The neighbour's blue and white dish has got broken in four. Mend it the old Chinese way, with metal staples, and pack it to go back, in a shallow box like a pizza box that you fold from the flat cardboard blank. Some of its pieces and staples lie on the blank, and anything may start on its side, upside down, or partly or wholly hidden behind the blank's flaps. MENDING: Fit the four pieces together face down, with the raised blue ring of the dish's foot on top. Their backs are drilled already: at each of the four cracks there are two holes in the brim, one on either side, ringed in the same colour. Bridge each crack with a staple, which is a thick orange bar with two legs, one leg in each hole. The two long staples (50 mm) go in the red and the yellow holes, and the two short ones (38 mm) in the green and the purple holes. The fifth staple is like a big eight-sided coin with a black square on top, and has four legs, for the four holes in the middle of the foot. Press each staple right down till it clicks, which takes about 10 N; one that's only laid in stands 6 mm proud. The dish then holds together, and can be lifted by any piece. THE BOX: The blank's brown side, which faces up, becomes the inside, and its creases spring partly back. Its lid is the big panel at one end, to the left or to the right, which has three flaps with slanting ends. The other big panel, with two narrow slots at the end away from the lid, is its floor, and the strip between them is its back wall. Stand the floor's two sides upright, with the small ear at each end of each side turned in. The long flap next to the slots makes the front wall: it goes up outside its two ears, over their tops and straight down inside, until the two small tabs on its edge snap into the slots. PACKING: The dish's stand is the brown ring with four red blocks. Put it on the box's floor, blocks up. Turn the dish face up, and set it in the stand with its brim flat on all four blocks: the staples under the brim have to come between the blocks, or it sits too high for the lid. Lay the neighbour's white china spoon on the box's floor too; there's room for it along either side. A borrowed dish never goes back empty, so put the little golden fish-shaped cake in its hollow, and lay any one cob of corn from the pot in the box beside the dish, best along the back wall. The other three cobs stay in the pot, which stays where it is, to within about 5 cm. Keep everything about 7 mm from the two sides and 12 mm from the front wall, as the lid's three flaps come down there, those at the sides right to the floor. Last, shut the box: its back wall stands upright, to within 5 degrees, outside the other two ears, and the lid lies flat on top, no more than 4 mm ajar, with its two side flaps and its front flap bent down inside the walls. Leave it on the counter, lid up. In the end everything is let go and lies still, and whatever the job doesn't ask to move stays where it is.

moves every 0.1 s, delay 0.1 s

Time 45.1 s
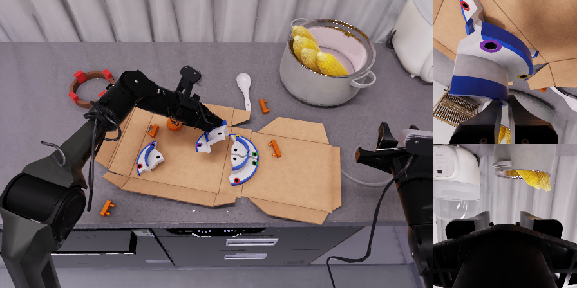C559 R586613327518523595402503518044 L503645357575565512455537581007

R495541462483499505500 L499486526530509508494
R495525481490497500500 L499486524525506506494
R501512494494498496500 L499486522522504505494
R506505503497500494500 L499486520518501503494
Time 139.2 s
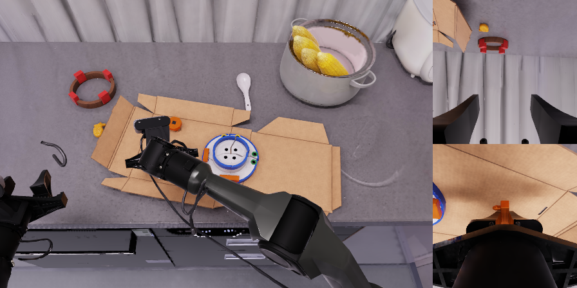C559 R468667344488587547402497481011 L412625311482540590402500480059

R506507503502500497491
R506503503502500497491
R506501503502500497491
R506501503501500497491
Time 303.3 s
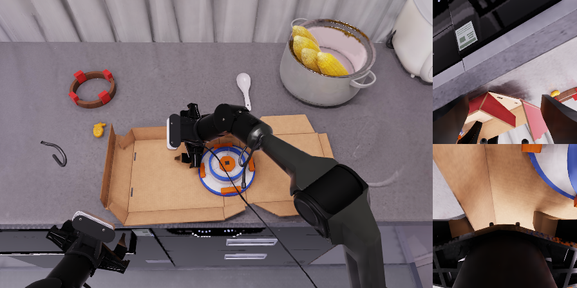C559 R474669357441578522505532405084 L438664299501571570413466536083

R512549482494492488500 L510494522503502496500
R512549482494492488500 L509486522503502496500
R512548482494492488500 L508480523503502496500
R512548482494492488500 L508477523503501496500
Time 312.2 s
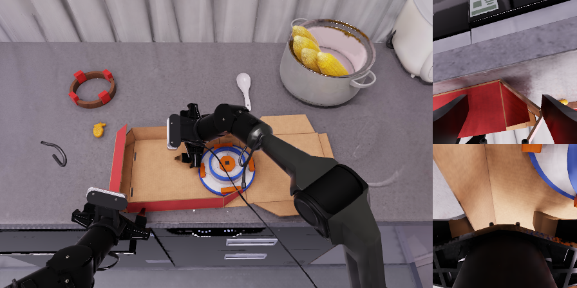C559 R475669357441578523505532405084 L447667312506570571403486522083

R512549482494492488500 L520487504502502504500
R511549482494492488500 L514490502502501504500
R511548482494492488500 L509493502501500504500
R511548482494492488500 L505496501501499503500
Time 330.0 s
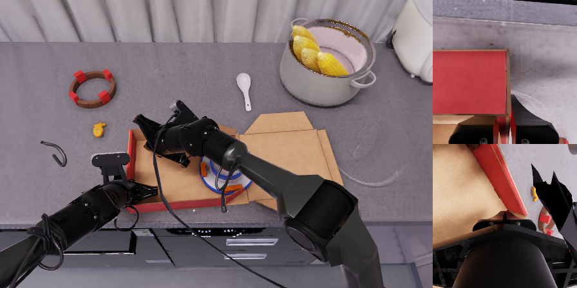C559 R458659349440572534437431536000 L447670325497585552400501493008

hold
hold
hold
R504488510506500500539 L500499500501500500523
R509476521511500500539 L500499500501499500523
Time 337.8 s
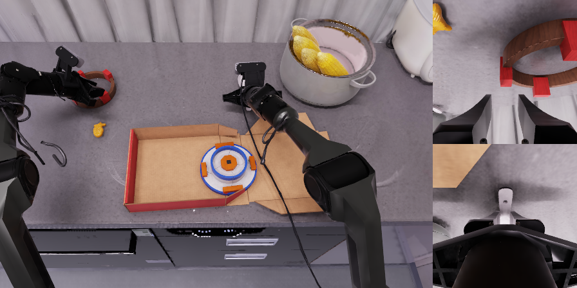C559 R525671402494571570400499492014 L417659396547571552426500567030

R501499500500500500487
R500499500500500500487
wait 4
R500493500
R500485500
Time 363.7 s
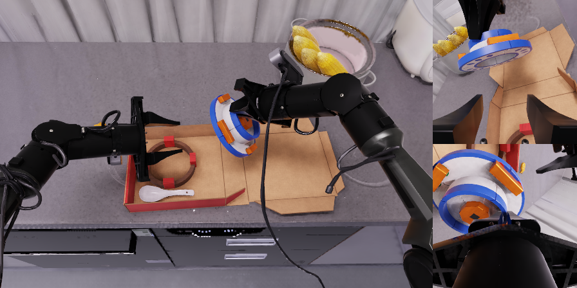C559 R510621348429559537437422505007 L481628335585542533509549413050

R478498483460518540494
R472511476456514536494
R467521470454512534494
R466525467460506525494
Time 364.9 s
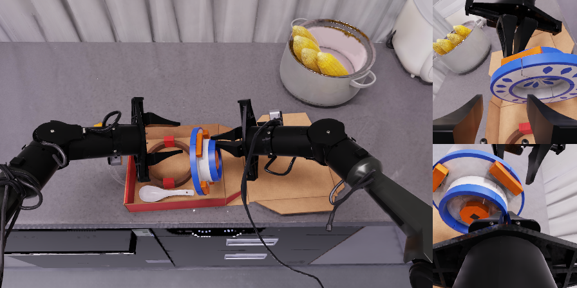C559 R500633336416545530488431572007 L481629335585542533509549413050

R489494489492495508494
R490494490494495507494
R492494491496496505494
R494495493498497503494
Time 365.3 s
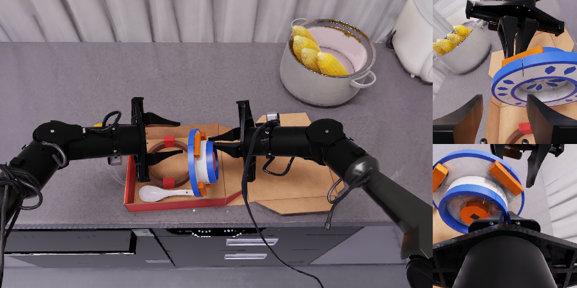C559 R498633335413542526490435575007 L481629335585542533509549413050

R496496495499498502494
R497497497
R498498498
R499499498
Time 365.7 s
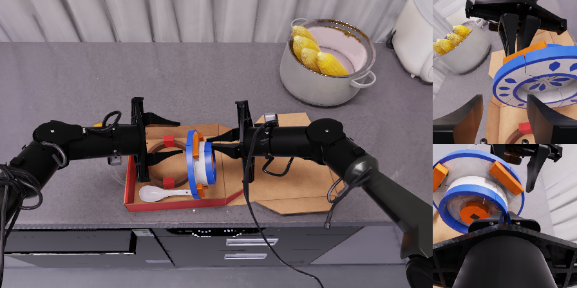C559 R497632334412541524490435576007 L481629335585542533509549413050

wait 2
L503501502
L507502503499501499500
L511504506
L513504508
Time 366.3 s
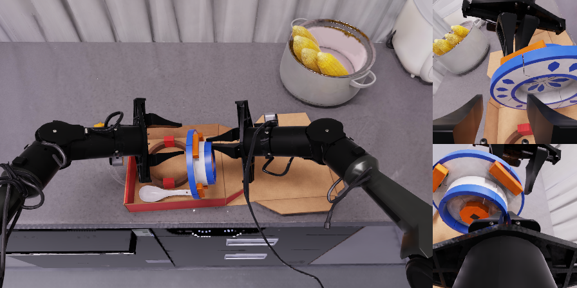C559 R497632334412541524490435576007 L483631335585543531508547412050

L513502509
L509498507
L507497506
L507497506
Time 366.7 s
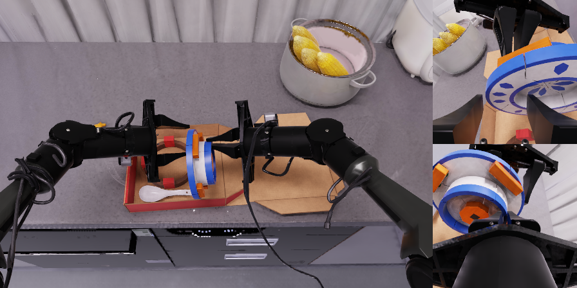C559 R497632334412541524490435576007 L486633336585543530508547412050

L508498506
L508498505
L507498505
L507498504
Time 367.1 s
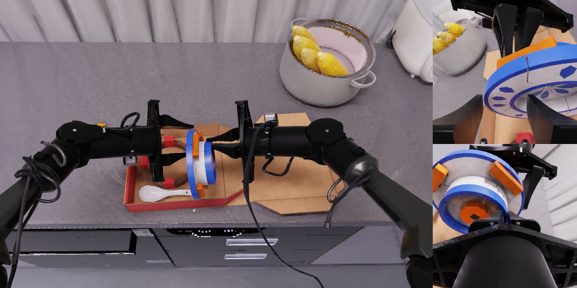C559 R497632334412541524490435576007 L488634337585543530508547412050

L505497504
L503496503
L501495502
L501494502
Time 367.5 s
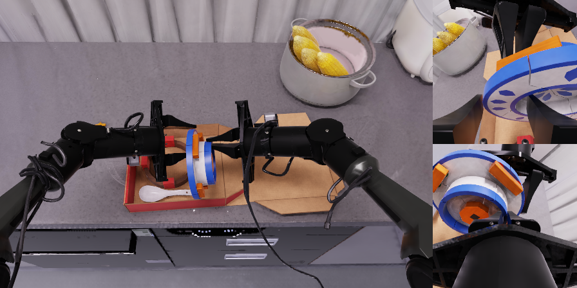C559 R497632334412541524490435576007 L489635338585543531508547412050

L501494502
L501495502
L501496501
L500498500
hold
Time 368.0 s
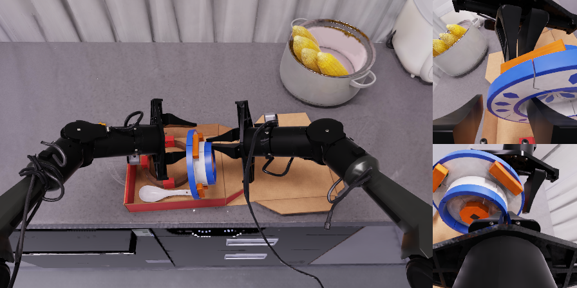C559 R497632334412541524490435576007 L489634338585542531508548412050

hold
L500499500499500500460
L500499500499500500460
L500499500500500500464
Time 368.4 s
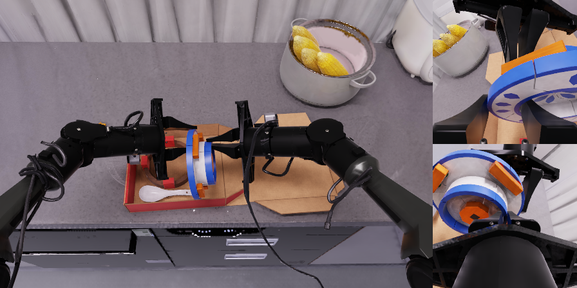C559 R497632334412541524490435576007 L489634338585542531509548413036

L500500500499500500466
L500500500499500500466
L500500500499500500466
hold
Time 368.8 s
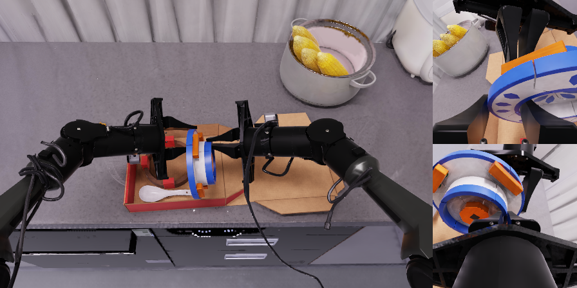C559 R497632334412541524491435576007 L489633338585542531508548413035

hold
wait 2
R500501500500500499514
R500501500500500499510
R500501501500500500507
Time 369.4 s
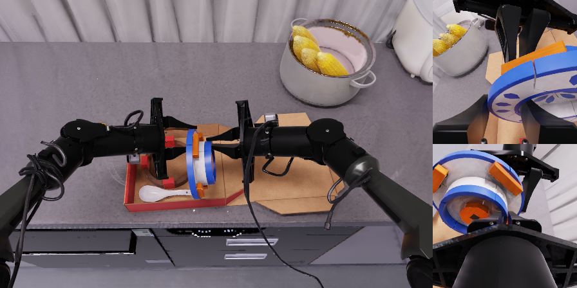C559 R497631334412541524491436576013 L489634338585543531508547412035

R500502501 L500498499
R500502501 L500498499
R500502501 L500498499
R501502501 L500498499
R501502501 L500498499
R509498499
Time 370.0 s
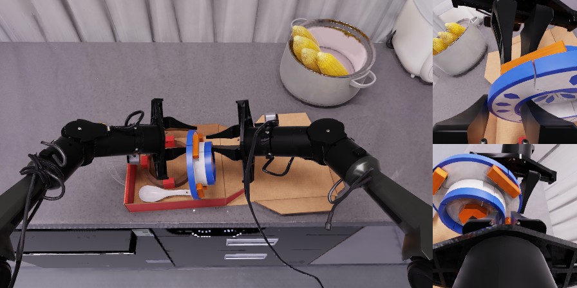C559 R497631334412541524491435576017 L489634338585543531508547412035

R517494496
R528485501501502499500 L500498500
R535478508503504499500
R544479531502511498500 L500492500512505504490
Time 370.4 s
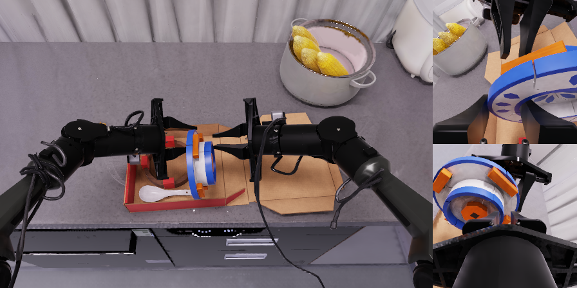C559 R502627333411540524491434575017 L489634338585543531508547412035

R549483550500516497500 L500486500523510509490
R556491560497521496500 L499483499535518515490
R560500563495523496500 L498481498543523519490
R565505560493524496500 L498484496546526521490
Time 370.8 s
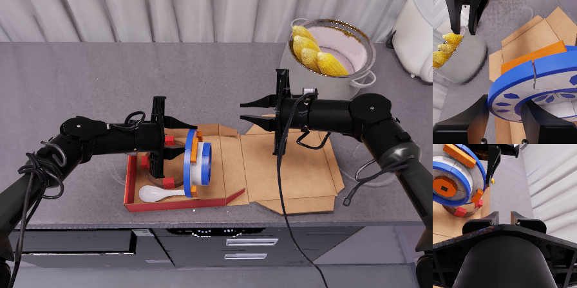C559 R517619348417540539502433574017 L489633339584545530492566425035

R569505558494524496500 L496489495547527523490
R574503555495525496500 L495493496547528524490
R577502551495526497500 L494495497547529524490
R580501546496526497500 L493498498547530525490
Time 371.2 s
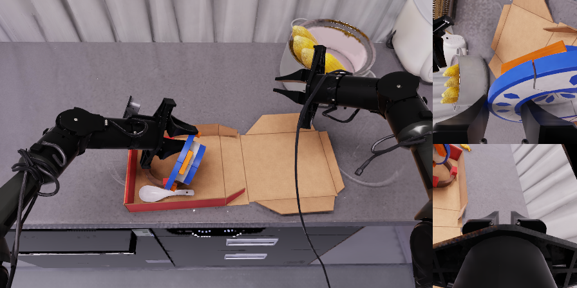C559 R539620367431546555519438576017 L487631336581553526452584476035

R583501542496526497500 L491500500547531525490
R586500538497527498500 L490502501546532525490
R588499534498527498500 L488504502546533525490
R579507525496524498500 L487508501544534525490
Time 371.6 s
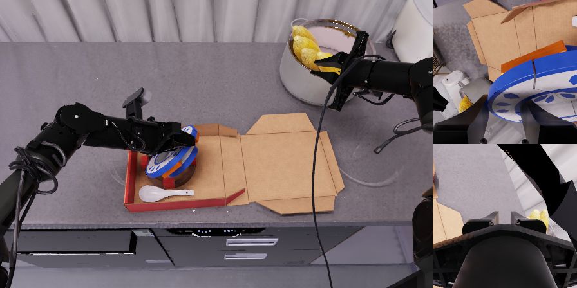C559 R560620377444550566534441574017 L485633334576562522435571526035

R569515518495522499500 L486511502543536526490
R546512511497516499500 L485513501541536525490
R529505508500511498500 L484515502539537524490
R518499506502508497500 L484515502533533521490
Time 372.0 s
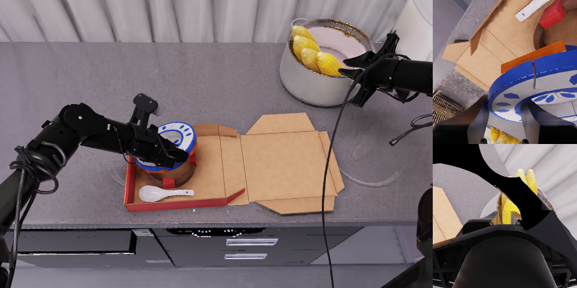C559 R576624381454555570546447571017 L481639331567572517442536573035

R515496505503507497500 L485517501528530519490
R515496505503506497500 L487517501520523515490
R514496505503506497500 L490516501515518512490
R513497504502505498500 L493510503511511508490
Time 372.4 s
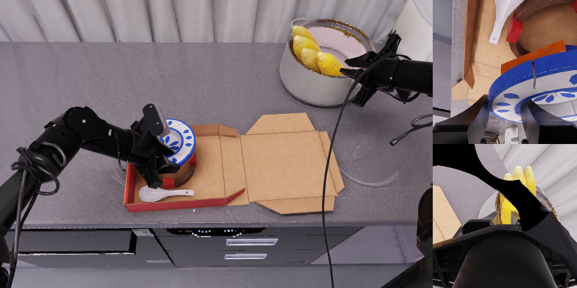C559 R578625382457555572547446570017 L477645328559580513468509594035

R509497503502504498500 L495506506509506505490
R505498501 L497505508507503504490
R502498500 L497506509507502503490
L497514510507501503490
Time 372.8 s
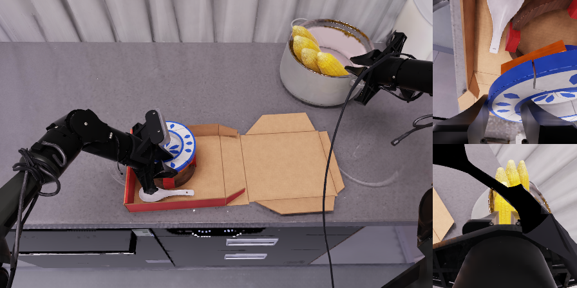C559 R581624383460554574549444567017 L476646327558581511472507596035

L498523510507501503490
L498524512507500502490
L499522514507500502490
L499515514507500501490
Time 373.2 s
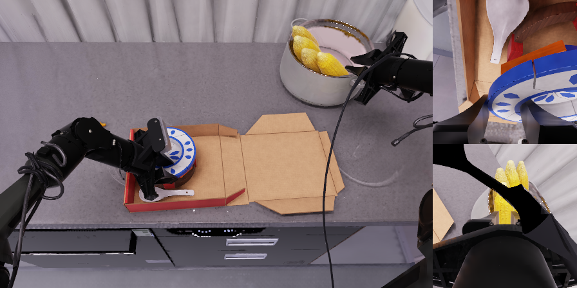C559 R581624383460554574549444567017 L476652326557581511473506596035

L499508514507500502490
L498504513507500502490
L498503512506500502490
L498503512506500502490
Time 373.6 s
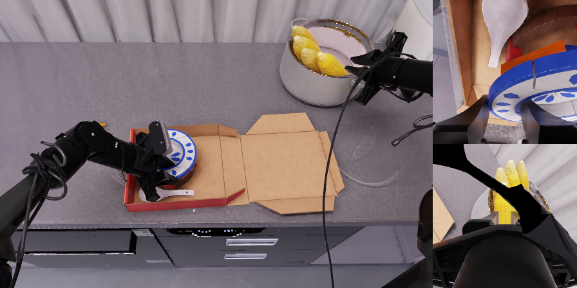C559 R580624383460554574549444567017 L476654326558581511473506596035

L498503512506500502490
L498502510505500502490
L498501506503500501490
L499501503
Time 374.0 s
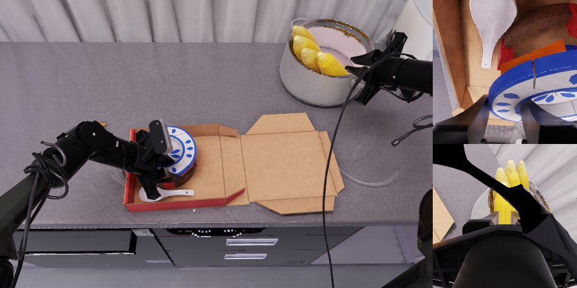C559 R580624383460554574549444567017 L476655329557581514473502596035

hold
hold
hold
hold
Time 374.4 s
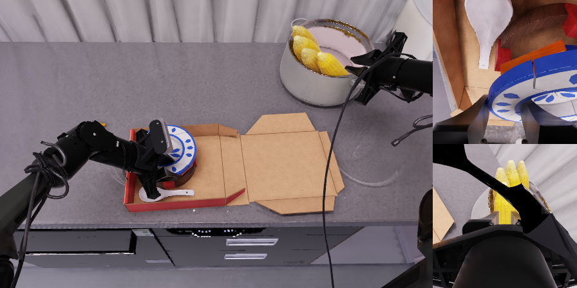C559 R580624383460554574549444567017 L476655329557581515473501596035

L499503501
L498507501
L498512501
L499514500
L499513499499500500490
L499509500
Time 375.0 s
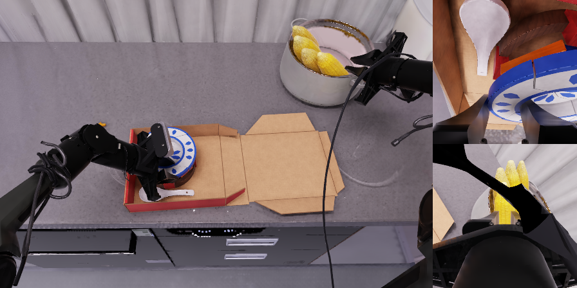C559 R581624383460554574549444567017 L476658329556581515474500597035

L499508499
L500508499
L500509499
L499508499
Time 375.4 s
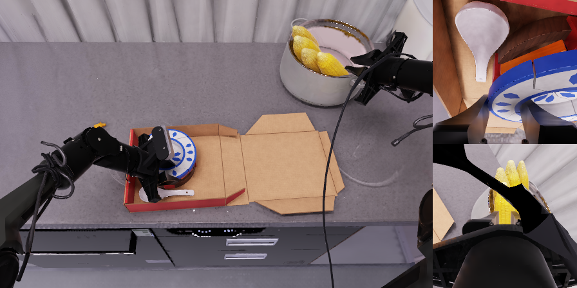C559 R581624383460554574549444567017 L475661329556582515475500597035

L499506499
L499505498
L500503498
L500502498
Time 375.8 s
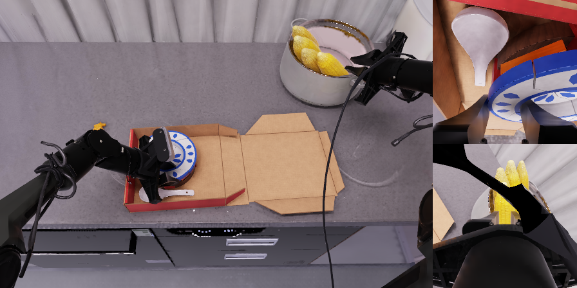C559 R581624383460554574549444567017 L476663329556582515475499597035

L499501498
L499501498
L499501498
L500501498
hold
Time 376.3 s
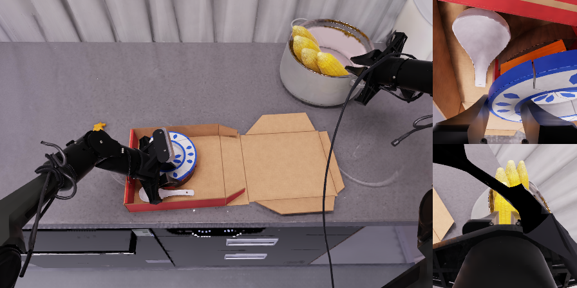C559 R581624383460554574549444567017 L476663329556581515474500597035

hold
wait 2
L500500499500501500514
L500500499500501500510
L500500500500500500508
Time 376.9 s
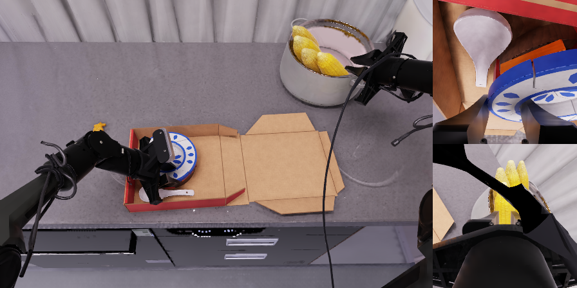C559 R581624383460554574549444567017 L476663329557581515475500597044

hold
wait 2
L499498499
L499496498
L497483500501500500500
